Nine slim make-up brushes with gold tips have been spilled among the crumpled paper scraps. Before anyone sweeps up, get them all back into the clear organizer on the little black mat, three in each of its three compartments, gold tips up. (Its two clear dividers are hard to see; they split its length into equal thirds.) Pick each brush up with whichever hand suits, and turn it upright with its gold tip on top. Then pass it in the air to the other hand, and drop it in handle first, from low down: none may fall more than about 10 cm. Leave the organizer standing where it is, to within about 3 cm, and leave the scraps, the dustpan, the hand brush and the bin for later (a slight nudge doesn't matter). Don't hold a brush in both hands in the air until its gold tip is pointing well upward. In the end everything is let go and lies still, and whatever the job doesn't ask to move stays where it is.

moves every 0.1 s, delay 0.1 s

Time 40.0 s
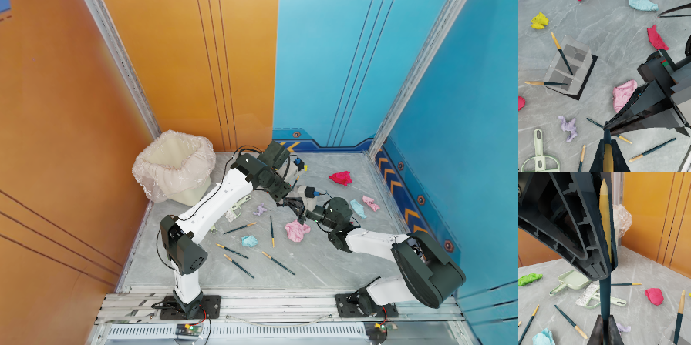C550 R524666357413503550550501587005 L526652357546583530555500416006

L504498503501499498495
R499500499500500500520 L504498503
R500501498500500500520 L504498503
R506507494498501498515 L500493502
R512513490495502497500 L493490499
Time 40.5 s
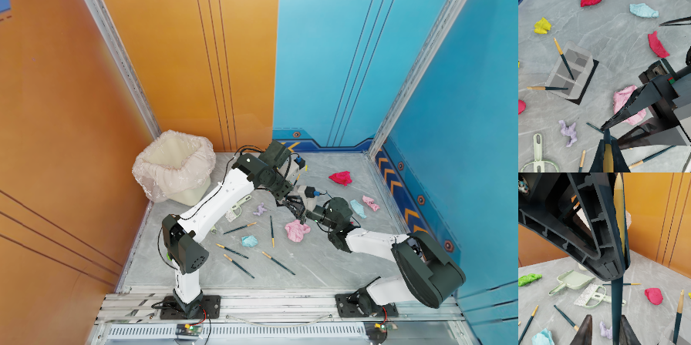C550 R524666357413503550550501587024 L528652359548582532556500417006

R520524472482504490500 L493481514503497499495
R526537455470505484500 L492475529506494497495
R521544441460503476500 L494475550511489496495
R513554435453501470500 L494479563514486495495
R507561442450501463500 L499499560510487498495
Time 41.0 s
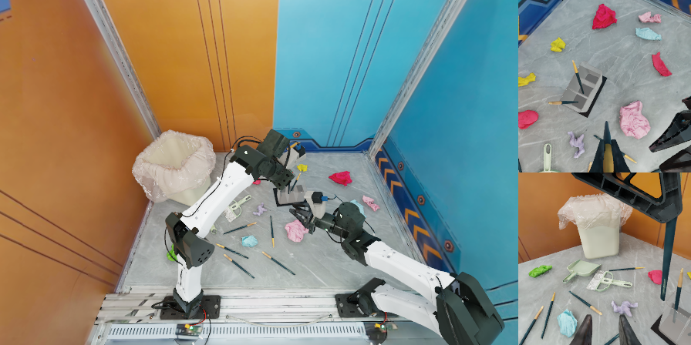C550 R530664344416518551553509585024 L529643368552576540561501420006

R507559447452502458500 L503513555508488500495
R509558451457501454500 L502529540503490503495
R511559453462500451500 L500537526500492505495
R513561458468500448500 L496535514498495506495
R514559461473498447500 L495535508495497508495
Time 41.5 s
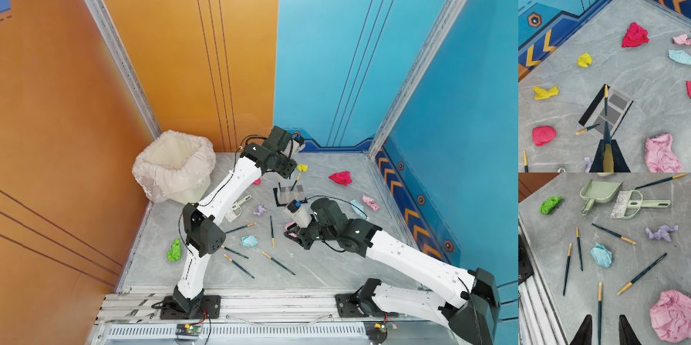C550 R525676326435572525556522580024 L533650385547572551570505429006

R514558467479497447500 L495530505495498508495
R514557472484497448500 L494525502496499507495
R515556479489497455500 L492513499497499505495
R516552484492498462500 L491504497499500504495
R519540490495499475500 L491503497499500504495
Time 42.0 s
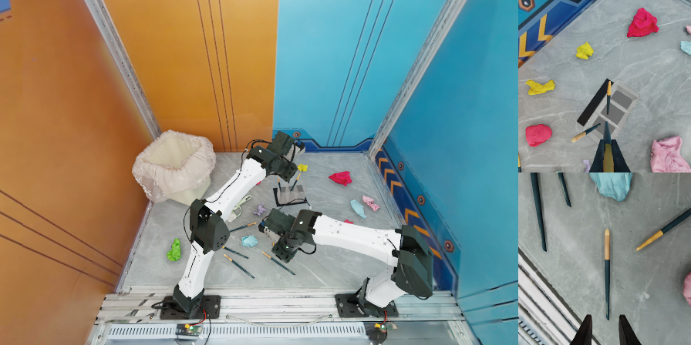C550 R521696315485599503558507581024 L534658387544575549571505430006

R517528494497500484500 L491504497499500504495
R516515495498501491500 L491503497499500504495
R516512495498501492500 L491503497499500504495
R515512494497501492500 L492503497498500504495
R516512493497501492500 L492503496498500503495
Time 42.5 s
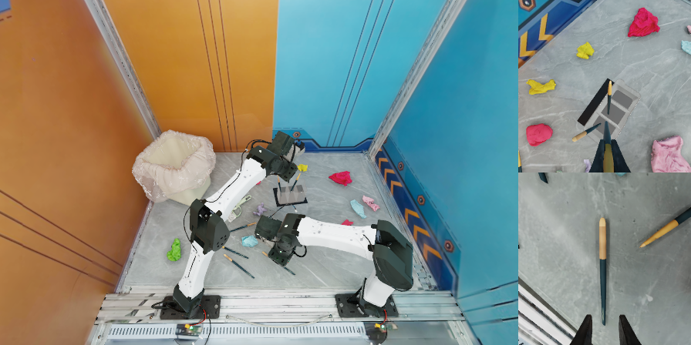C550 R522702315496600502558501582024 L533658387543576549571506430006

R515512493497500492500 L494502497
R515512493497500492500 L496500499
R514510494497500493500 L497499500
R511506495498500495500 L498498500
R508502497498500497500 L499498499
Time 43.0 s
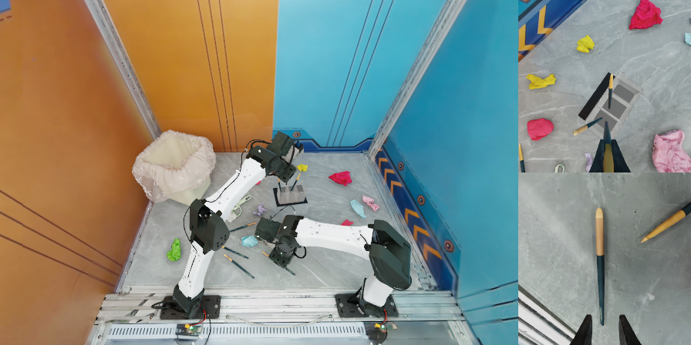C550 R524705314500600501558500582024 L532659387541578548571506430006

R504500498 L500497500
R502500499 L500497500
L500497500
L500497500
L500497500
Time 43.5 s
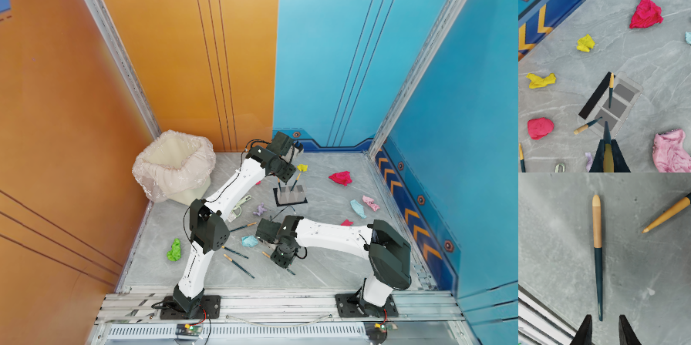C550 R526705313502600499558499582024 L532660387541578548571506430006

L501498500
L501498499
L501498499
L500498500
L501498500
L501498500
L501498500
L501498500
L500498500
L500498500
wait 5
R498507499501499501500 L500501500
R496514497501498502500 L498501499
R497521496 L497504498
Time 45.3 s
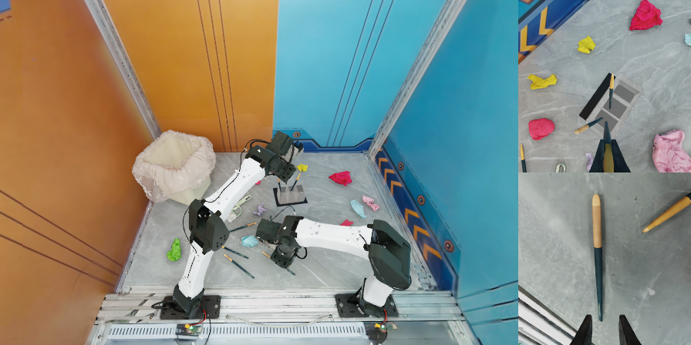C550 R526706313502600499558499582024 L532659387541577548571506430006

R496525496 L495507498
R495522498 L496512499500500501495
R494518499501499502500 L498515502
R493512500 L500519504500500502495
R494510500 L502522504499500502495
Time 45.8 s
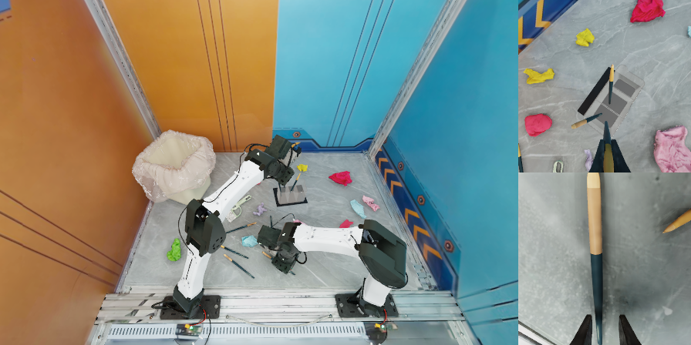C550 R527714312504600499557499582024 L530663385540579547571506430006

R496508499 L502523505
R498508498 L502528505498500503495
R497506498 L502529504497500503495
R498505498 L503525505498500503495
R498505498 L502527504497500503495
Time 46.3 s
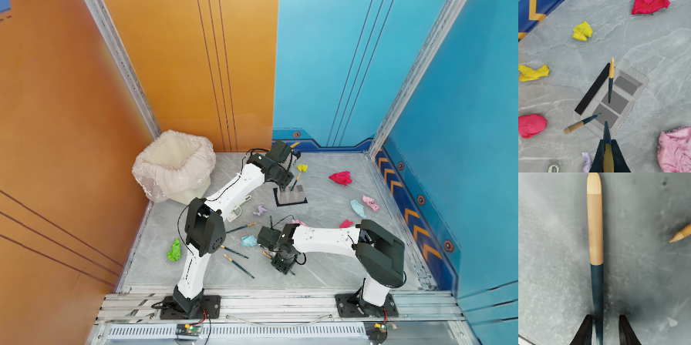C550 R527716312503600499557499582024 L531668386539579546571506430006

R498505498 L501530503496500504495
R498505498 L501527502496500504495
R498505498 L501525502497500504495
R499504498500499500476 L500524502496500504519
R500503497500499499476 L500524501496500504519
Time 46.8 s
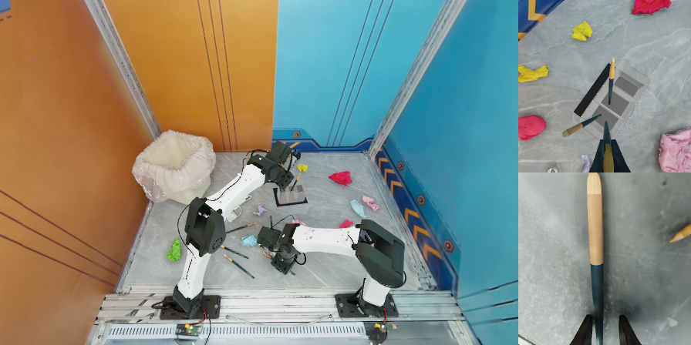C550 R527716312503600499557499582024 L531670386540579547571506430006

R500496496499499499491 L497518497496500504514
R501489497 L494513493495501504500
R498469502501501508500 L487499480494503504500
R495449508502503518500 L481484468493505504500
R493432519507506533496 L475469453493508503505
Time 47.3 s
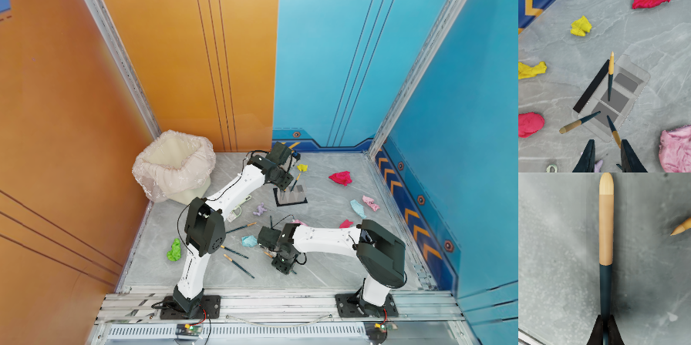C550 R527714311502600499557500582006 L529670384538581545570506429024

R495425527510508544496 L474458443494510500505
R499433531515507548496 L475460436493512500506
R496438535519506551496 L478468434492513501500
R491440541526503551496 L484480440491513502500
R488435546532502552496 L487490445491512503500
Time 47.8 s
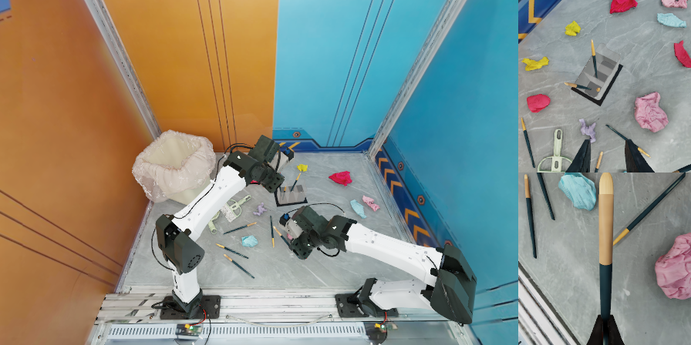C550 R531693321460591514564517575006 L520650368545579542565504424031

R485429551541499551496 L492500457492510503500
R485423553547497549496 L495504468493507503500
R483421554552495544496 L498508480494505503500
R483419554555493540496 L501511487494504503500
R478426551551492534496 L502512491494503503500
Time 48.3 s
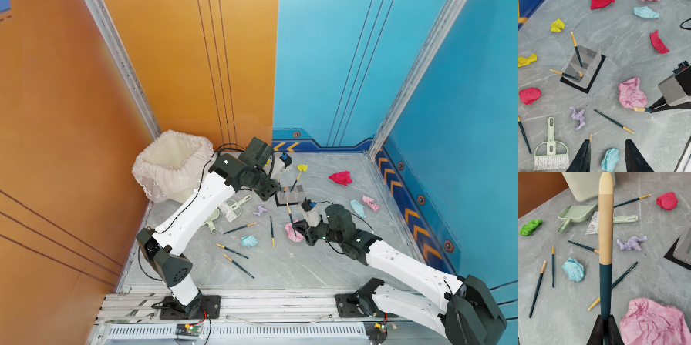C550 R532681340425547546560522577006 L516643354549580536558502418031

R477435547547491528496 L502512492495503503500
R479445537539492522496 L502511492495503503500
R482452525531493517496 L503511493495503502500
R488449511526494514496 L503510494496503502500
R492447505522496512496 L502509497496502502500
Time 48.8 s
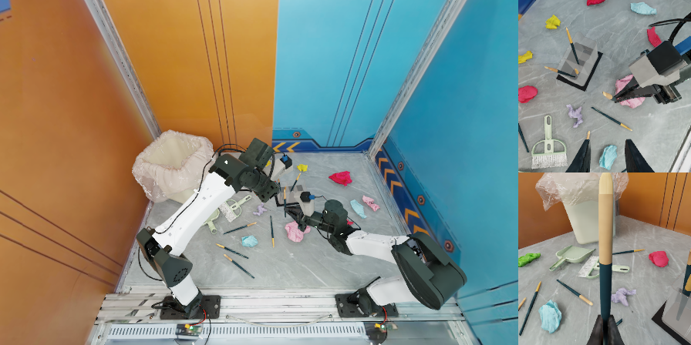C550 R526679355416520550553511584006 L516644353548581534556501417031

R495452503519497510496 L502508499497501502500
R496460502515498508496 L502507501
R497465502513499506496 L502504502
R497468502512499506496
R498471502511499506496 L500497501
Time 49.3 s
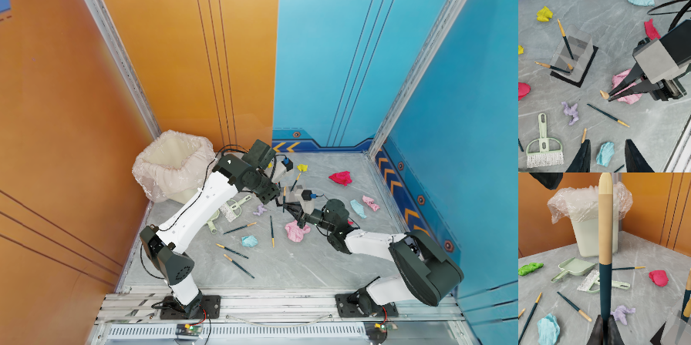C550 R524673356414511550550506586006 L517647352547583530555499417031

R499477500508499505496 L500497501
R500484500506500503496 L500497501
R501490500503500502496 L500497501
R501494500 L500497501
R501498500 L500497501
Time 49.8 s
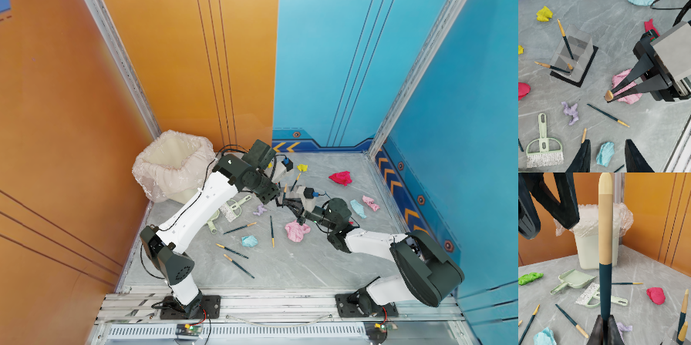C550 R524666357413503549549501587006 L517647352547583530555499417031

L500497501
L500497501
hold
hold
hold
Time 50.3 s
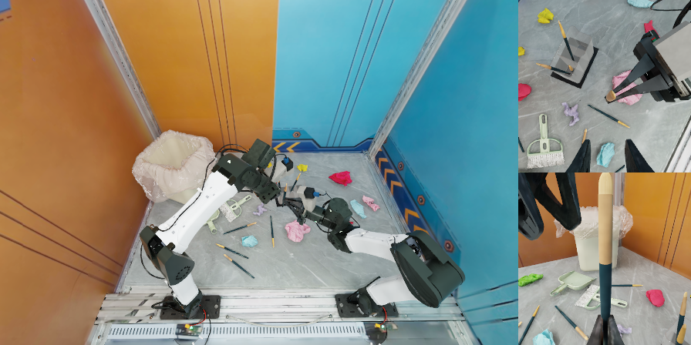C550 R524666357413502549549500587006 L517646352547583531555499417031

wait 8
L506503503
L512506506501499499500
L519511510
L525514513
L525513515
L522509517501498500500
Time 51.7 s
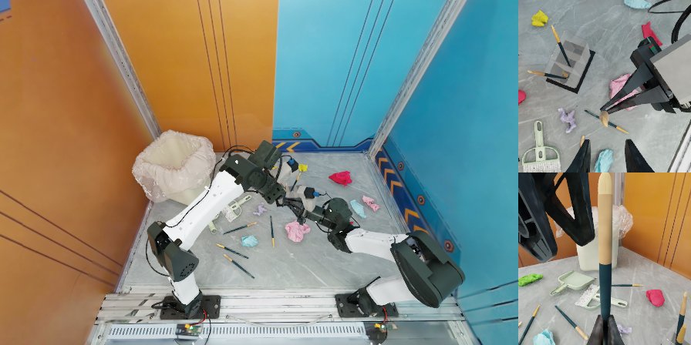C550 R524666357413502549549500587006 L522650353548583529554498416031

L516502515502498499500
L511498512503498499500
L505499506502497499500
L503499505502497500500
L502500505502497500500
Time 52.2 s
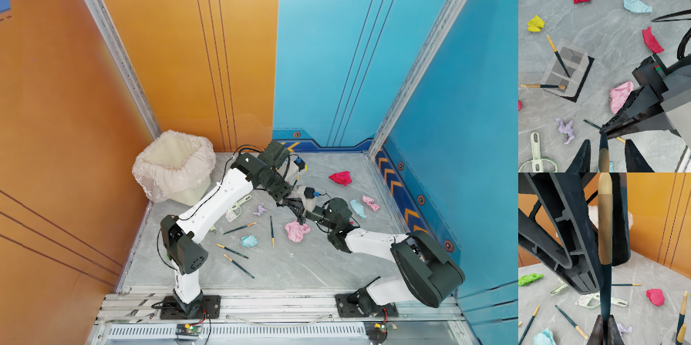C550 R524666357413502549549501587006 L527651357548583528553498415031

L501500505502497500500
L501500505502498500469
L501500505502498500469
L502501504501498500488
L503501502501499499494
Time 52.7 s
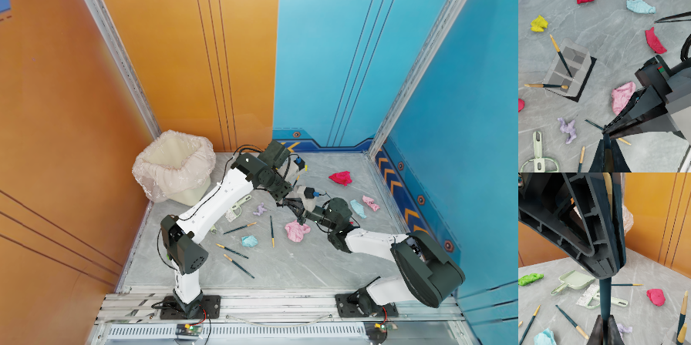C550 R524666357413502549549501587006 L527651357547583530554499416007

L502500502500499499494
L502500502500499499494
R500500499500500499520 L502500502
R501501499500500499520 L502500502
R505505497499501498516 L499496502
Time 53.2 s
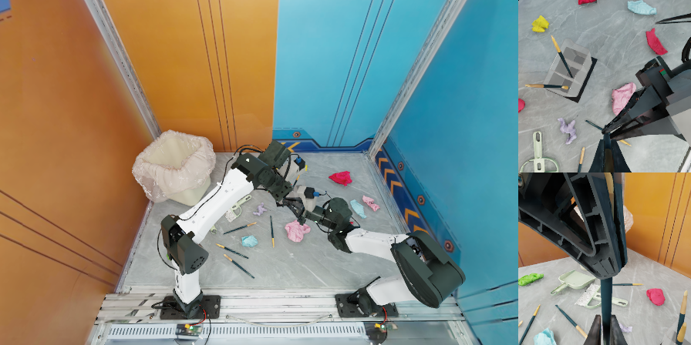C550 R524666357413502549549501587017 L527651358548582531555499417007

R509509495497502497500 L494493500
R522517487491505491500 L491485512500498497494
R534524481486507485500 L490478523501497495494
R542524473481508477500 L488478538502494491494
R545526470476508470500 L489482545502493489494
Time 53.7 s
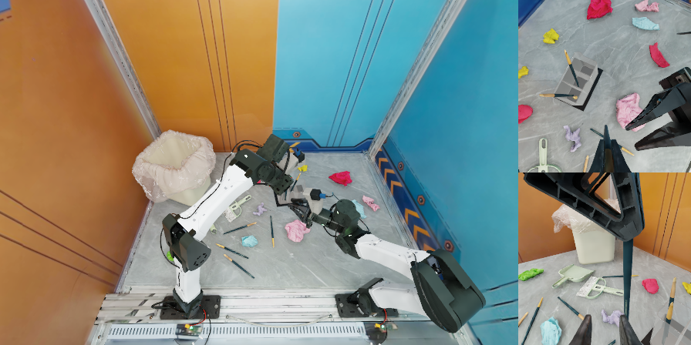C550 R531664352416509553553502585025 L528646364551578536558499419007

R544524470473507466505 L493491547501493489494
R543518471472506465505 L498493550502493489494
R539515474474505468500 L503502548501494491494
R535514475476503473500 L504510544500495493494
R526515480482502481500 L505521530498497496494
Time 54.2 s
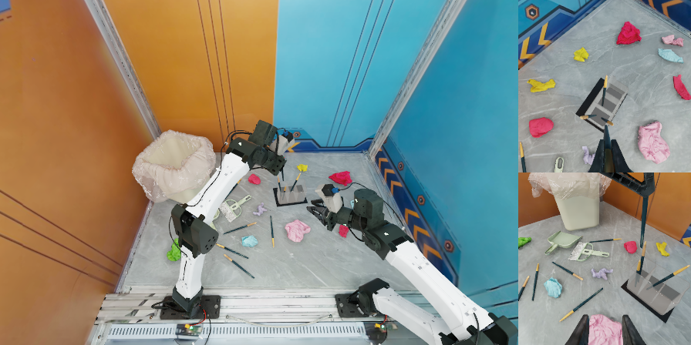C550 R546658345430543557563499578029 L525646385553572545569494427007

R518512486487501487500 L504528517497498499494
R510513491491500492500 L503526507496500502494
R505509495494499494500 L502527502496501503494
R502506499497499496500 L501521501496502504494
R501504501498499497500 L500516500497502503494
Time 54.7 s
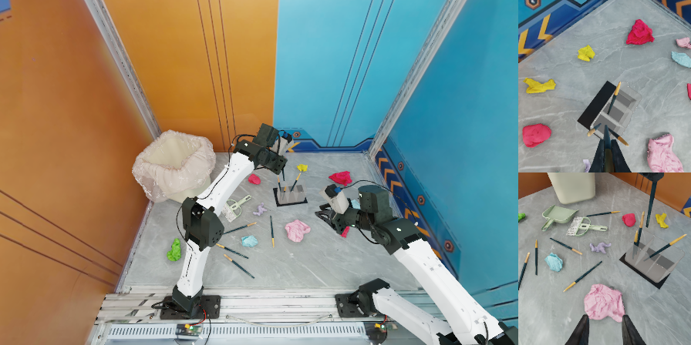C550 R552660341437557552564501577029 L527656392552573544571491430007

R500502501 L498510499498501503494
R500501502 L497504498
R500501501 L497500498
L497500497
L497500497
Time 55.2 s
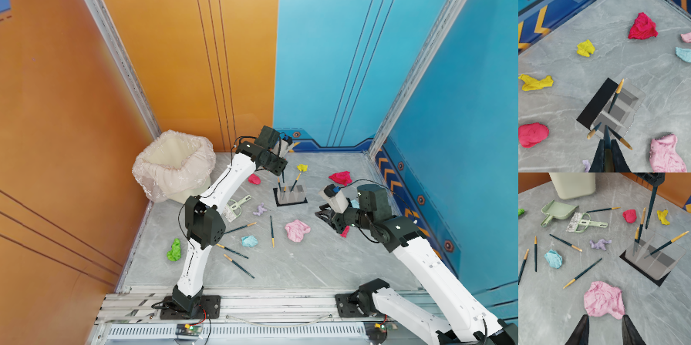C550 R552660341438559551564500577029 L527659392551575543571491431007

L497500497
L497500497
L497500497
L497500497
L498499498
L498499498
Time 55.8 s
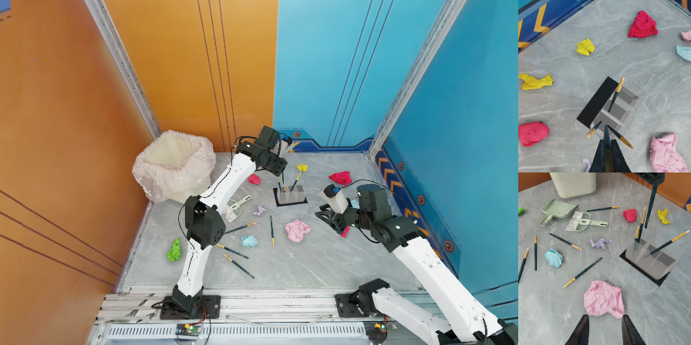C550 R552661341438560551564500577029 L527659392550575542571491430007

L499498499
L499497500
L500497500
L500497500
L500497500
L500497501
L500497500
L500497500
L500497500
L500497500
L500497500
L500497500
L500497500
L500498500
L500498500
hold
L501501500
L502504501
L503509500
L503513500
L503519500499500501494
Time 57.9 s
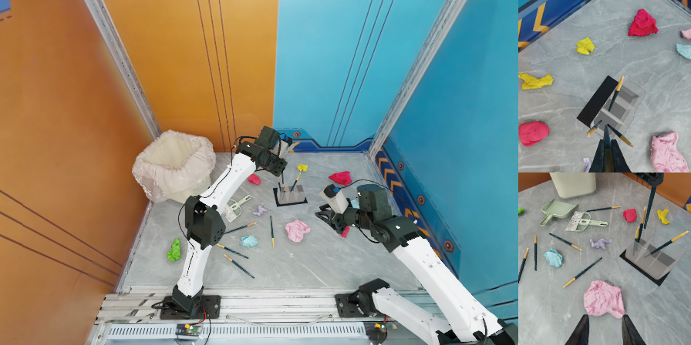C550 R552661341438560551564500577029 L527660392550576542571492430007

L503520500
L504520501499500501494
L503523501
L503522501499500502494
L503525501
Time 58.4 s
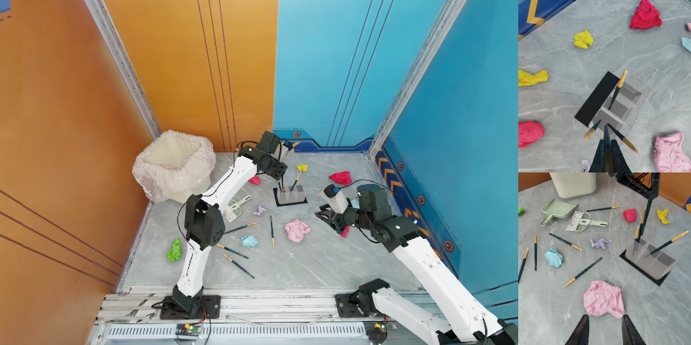C550 R552661341438560551564500577029 L527666392549577541571492430007

L503524501498500502494
L502525501498500502494
L502524501498500502494
L502527500497500503494
L501524500497500503494
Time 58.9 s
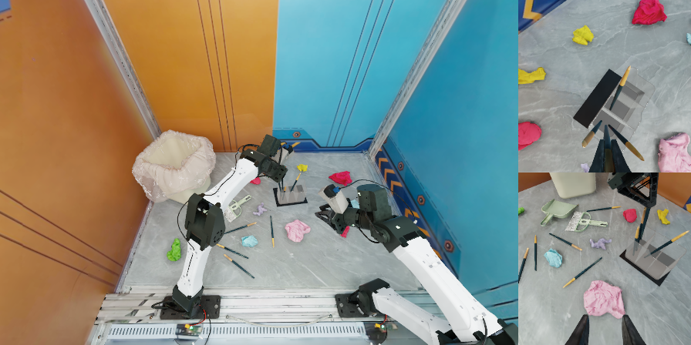C550 R552661341438560551564500577029 L528670392548578540571492430007

L502521500497500502494
L501521500497500502518
L501521499497500502518
L495516495496500503515
L489511491495499504500
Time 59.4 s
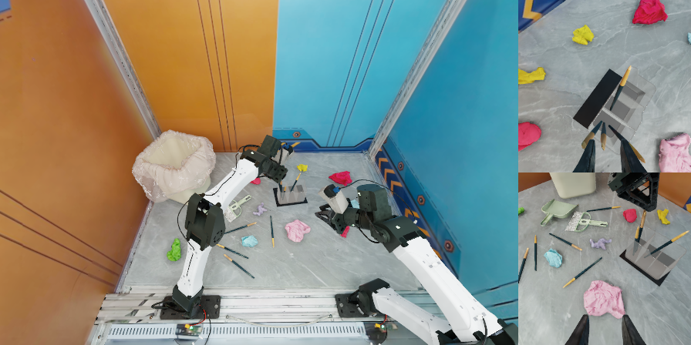C550 R552661341438560551564500577029 L528671392548578541571492430023

L469498488494496507500
L449486485494494509500
L427486491493490513500
L412490499492487516500
L409510508489485519500
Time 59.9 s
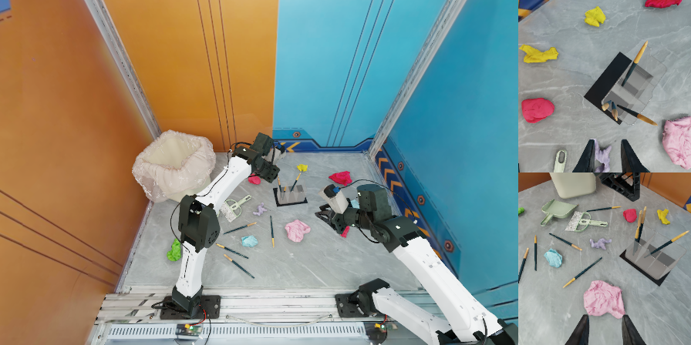C550 R552661341438560551564500577029 L515668390540583540576494435024

L414526511487486520500
L422542514485488520500
L428558517483490520500
L437573517482492519500
L443577516482493517500
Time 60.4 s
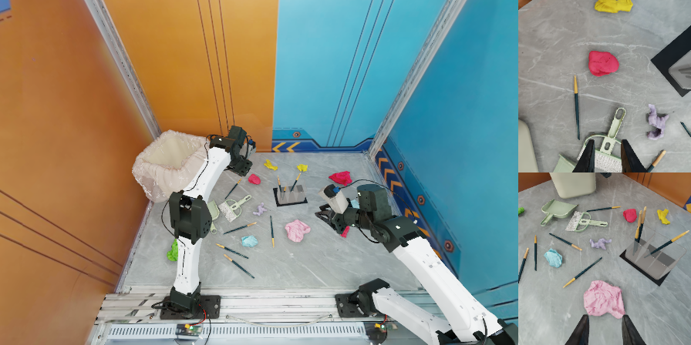C550 R552661341438560551564500577029 L484675399515592536587505451024

L459572510486496513500
L471566507489498510500
L483551500492499507500
L490543495493500504500
L492533493493500503500
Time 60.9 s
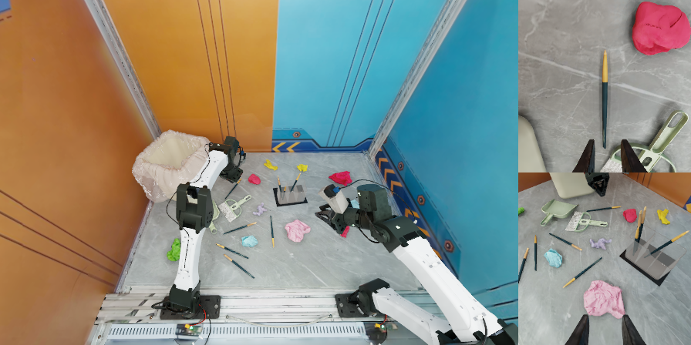C550 R552661341438560551564500577029 L472696404502597525588510454024

L493525493494500503500
L493519495495499502500
L493519494494499502500
L493519492494499502500
L492519491493499502500
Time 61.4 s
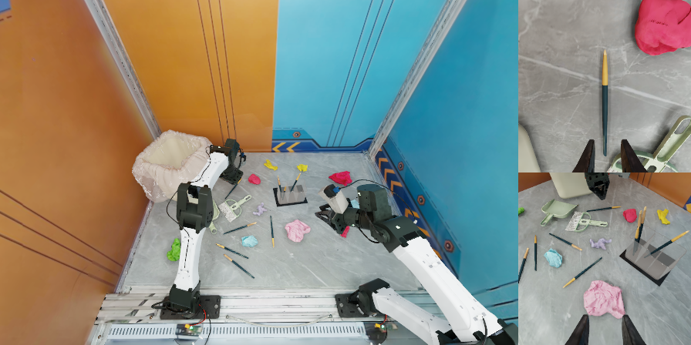C550 R552661341438560551564500577029 L472698404502597525588510454024

L493518492494499502500
L495514494495499502500
L497507494496500502500
L499502496
L500498498
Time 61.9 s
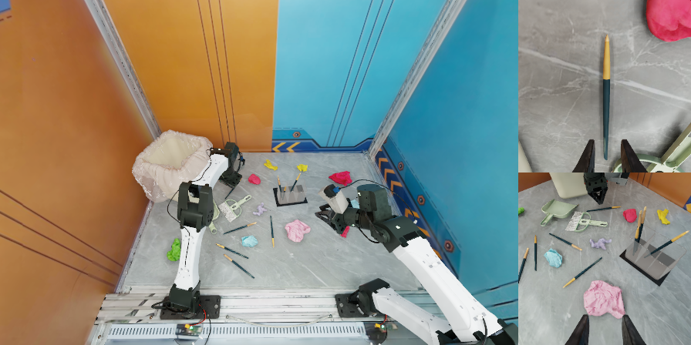C550 R552661341438560551564500577029 L470703402500598520588509454024

L501497500
L501497501
L502497502
L502497503
L502497503
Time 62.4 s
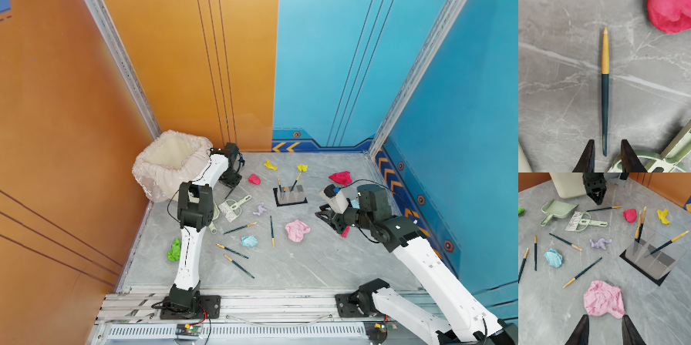C550 R552661341438560551564500577029 L469704401499598518588509454024

L502497502
L501499501
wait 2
L498506501502501499500
L496512502502502499500
L495520501
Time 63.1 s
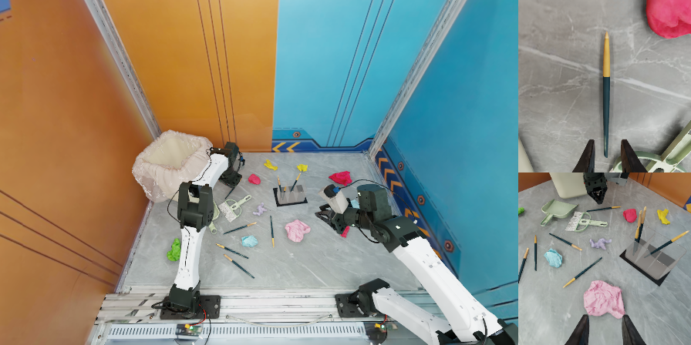C550 R552661341438560551564500577029 L469704402499598519588510453024

L495521501
L496517502
L497514502
L498510503
L498508503
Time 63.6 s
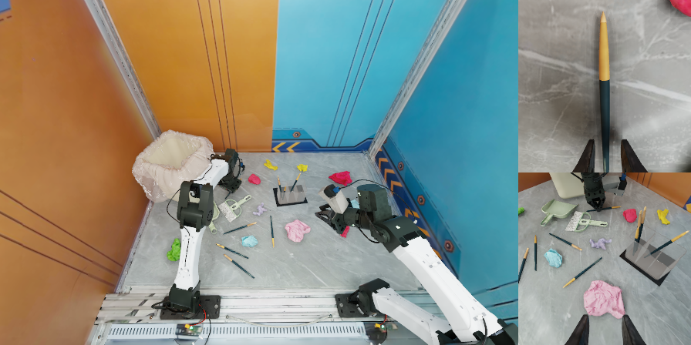C550 R552661341438560551564500577029 L468712401499598519587510452024

L498508501501500499500
L498509499
L498508499
L498508499
L497508499
L498508499
L498508499
L498508499
L497508498499499499476
L497507498499499499476
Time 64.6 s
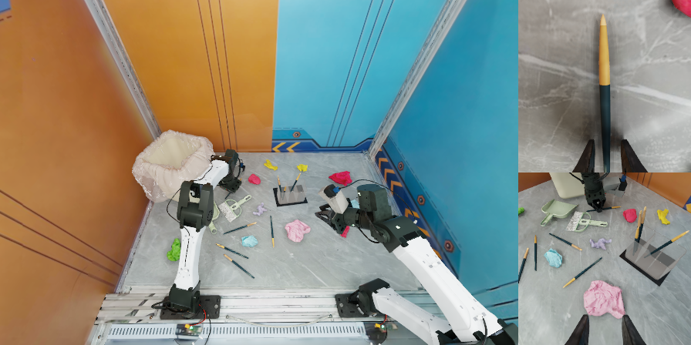C550 R552661341438560551564500577029 L468713402500598520587510451016

L498499497499499499492
L498492496499499499495
L506471497505499496495
L513450497510499492495
L525430492522499485495
L537413491534499478495
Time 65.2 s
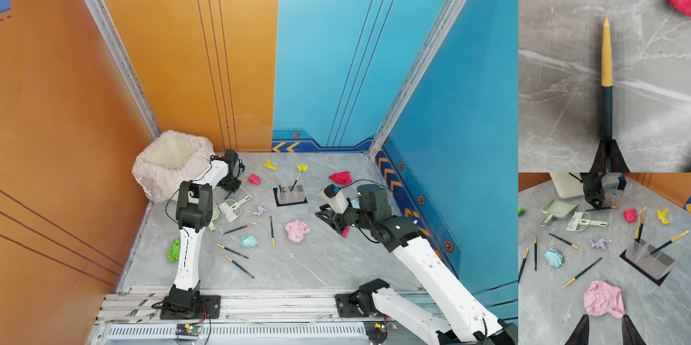C550 R552661341438560551564500577029 L469710401501598522587510452006

L547413485541501471495
L555417488545504467495
L557427487545507464495
L557430486545509462495
R496499502498499499500 L558429483546512460495
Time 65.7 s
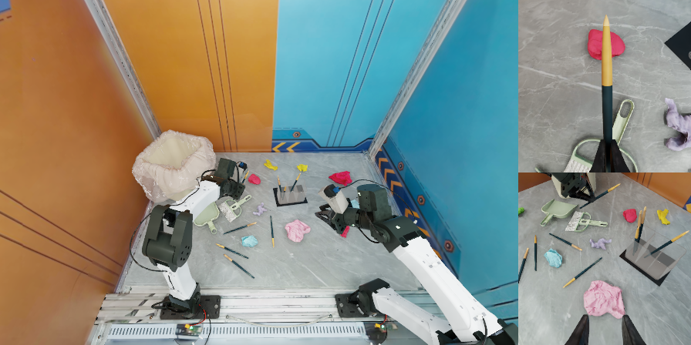C550 R552661341438560551564500577029 L482689387527578557588504452006

R493499504497498497500 L558424480547515459495
R482495509492495492500 L558421476547518458495
R473493510488493487500 L557418471547521458495
R465489513485491481500 L556420464544523460495
R465490513484491478500 L556423457542525461495
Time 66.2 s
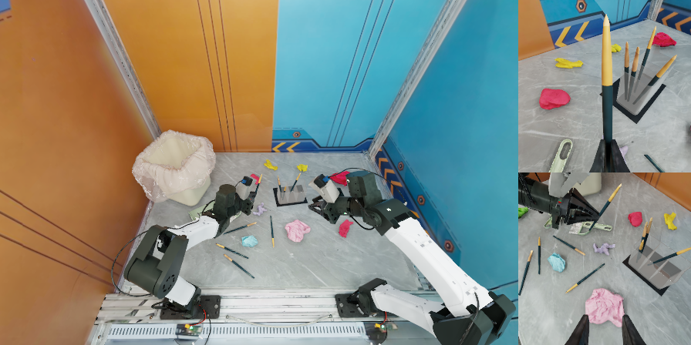C550 R547657345438564546560501580029 L498682376557539572580493440006

R470493510486493478500 L552436457535525467495
R476497507487494480500 L545448458529523472495
R486502500490496484500 L531454467522517479495
R492504498492497488500 L520460475517512484495
R501509491493498491500 L509466483513508488495
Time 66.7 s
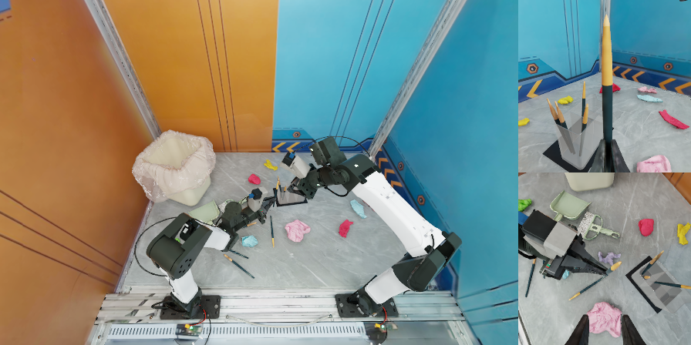C550 R529647356447578532551499586029 L519672363581496559558492419006

R505510490494499493500 L504475488509505492495
R506511489495499494500 L502480490507504494495
R505510490496499495500 L502482491506504495495
R504509491497499495500 L502483491506504495495
R504509492497499495500 L502484491505504495495
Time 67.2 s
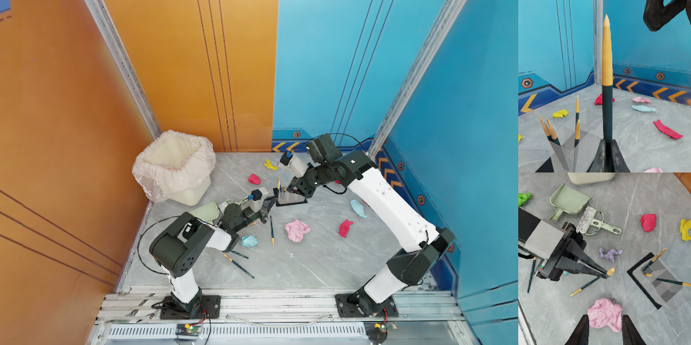C550 R529647356449581530550500586029 L520668362582489556556494417006

R503508493497499496500 L501486492505503496495
R503506495498499497500 L500490494503502497495
R502504497 L500494497
R501503499 L499497499
hold
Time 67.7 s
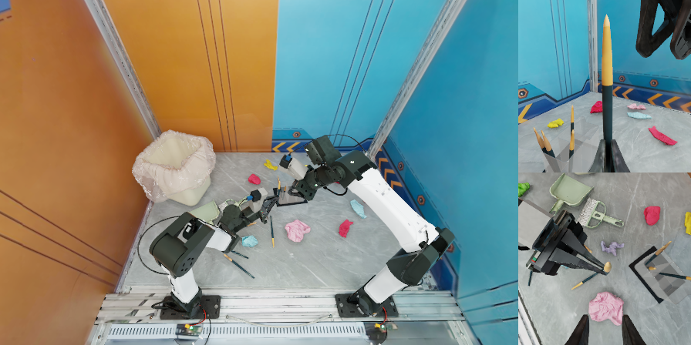C550 R530648354452583528549499587029 L520665360583484553553495415006

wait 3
R494504505
R488508509500501501500
R479512514
R473513519
R473510519502502502500
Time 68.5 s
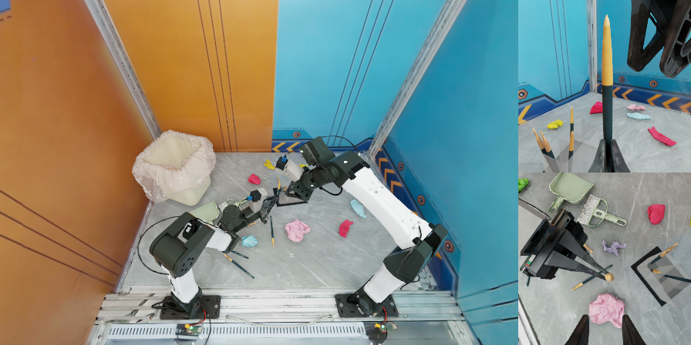C550 R527652355453585525548500588029 L520664360583483553553495415006

R476505519502502503500
R482496516503502504500
R486489514504502504500
R490488510504502504500
R492489507504502504500
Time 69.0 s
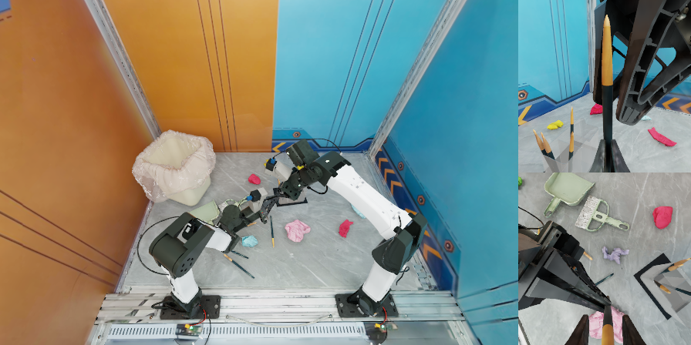C550 R520658359454586524548501588029 L520664360583483553553495415006

R495491506503502503500
R496491506503502503500
R496492506502502503471
R496492505502502503471
R496492505502502503489
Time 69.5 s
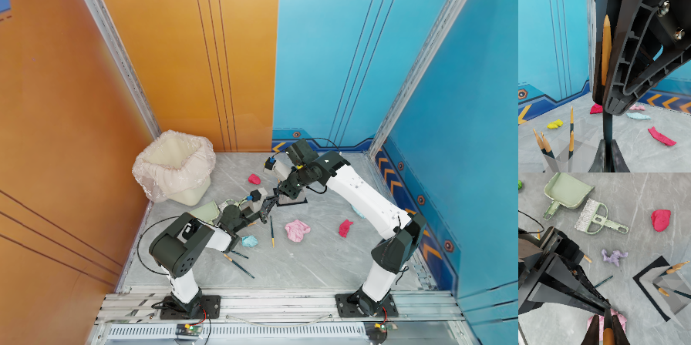C550 R520657359454585525548500588009 L520664360583483553553495415006

R495492504502501503495
R496493504502501503495
R496493504502501503495
R496494504501501503495 L500501499500500500519
R497494503502501503495 L500501499500500500519
